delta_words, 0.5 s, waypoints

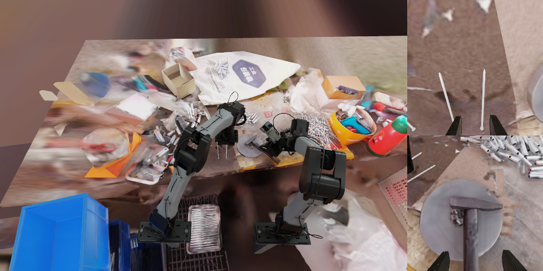R 262 883 532, -50 72 48, 68 -1 73, 53. L 81 909 541, -1 100 -1, 100 1 -6, 30. Camera 946, -2 83 55, 100 3 0

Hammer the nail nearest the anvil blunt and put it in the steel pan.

R left 7 down 1 near 3 ccw 1 tipleft 1 close 1 L right 7 down 14 near 3 tipaway 0 close 1
